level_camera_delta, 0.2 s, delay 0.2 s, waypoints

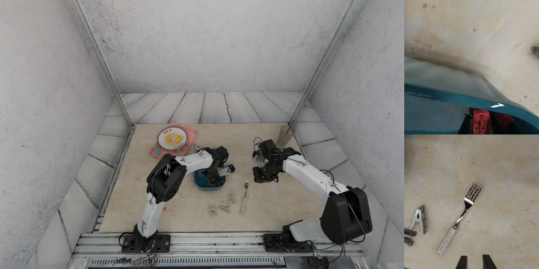R 262 759 385, -18 98 10, 97 16 19, 16. L 66 845 404, 19 98 -10, 34 -16 -93, 11. Camera 879, -1 74 67, 100 1 0

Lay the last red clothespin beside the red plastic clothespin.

R500500499500499500499 L493435504500500501495
